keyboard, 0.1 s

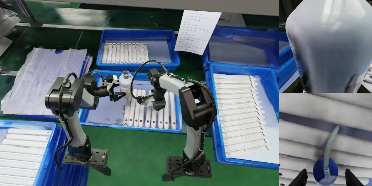R 112 815 430, 1 100 -2, -12 2 99, 61. L -70 726 485, 96 8 25, 26 -3 -97, 70. Camera 874, 1 85 53, 100 -2 0

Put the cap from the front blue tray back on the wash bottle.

R> f1 x1 L> x40
